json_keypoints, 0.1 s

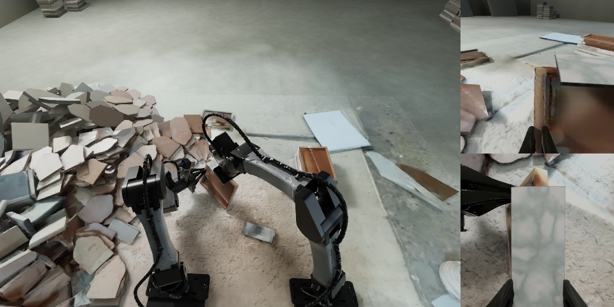R 360 97 134, 34 26 -90, 64 -77 2, 48. L 417 198 72, 67 -73 -12, -73 -68 4, 9. Camera -101 43 824, 64 4 -77, 4 -100 -2
{"right": {"points": [319.6, 65.6, 242.5, 338.4, 123.1, 133.5, 382.0, 70.7, 134.6]}, "left": {"points": [336.1, 285.1, 86.5, 406.3, 187.7, 72.2, 427.4, 207.4, 71.0]}}

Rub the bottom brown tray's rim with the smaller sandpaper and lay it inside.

{"right": {"points": [298.1, 45.9, 234.8, 329.1, 85.8, 125.3, 343.7, 68.3, 125.5]}, "left": {"points": [336.0, 282.5, 88.4, 405.3, 184.9, 75.5, 420.5, 197.8, 75.1]}}
